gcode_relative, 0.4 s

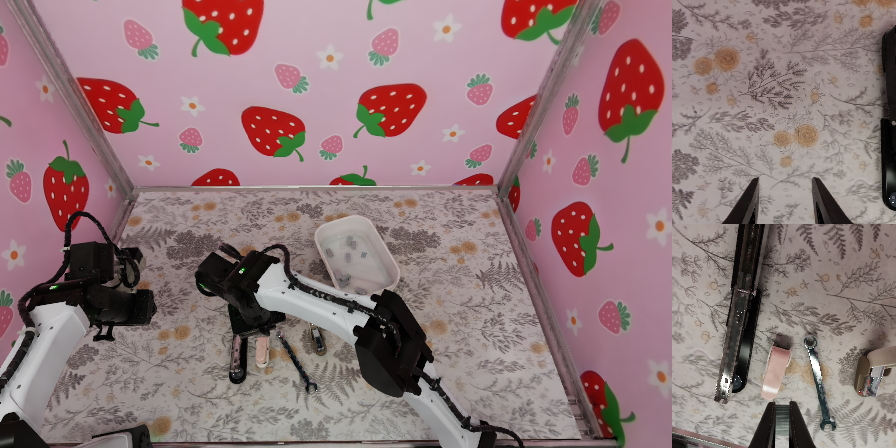R 247 99 113, 15 8 -98, 31 -95 -3, 11. L 270 343 142, 41 0 -91, 1 -100 0, 39. Camera -121 -59 885, 64 0 -77, -1 -100 0

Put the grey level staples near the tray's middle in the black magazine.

T1 G91 G1 X-25.8 Y42.1 Z-1.0 A4.0 B-1.9 C-8.1 S8.3
T2 G91 G1 X0.0 Y0.0 Z0.0 A0.0 B0.0 C0.0 S39.5
